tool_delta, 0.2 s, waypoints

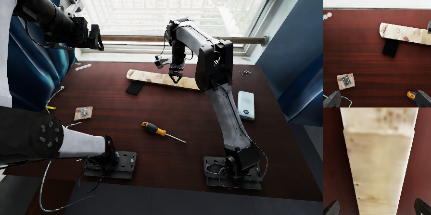R 64 506 523, 2 100 -4, 21 4 98, 95. L -248 240 384, 2 87 50, 100 2 -6, 95. Camera 568, -3 84 53, 100 4 0

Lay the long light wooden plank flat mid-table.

R503504514497502500500
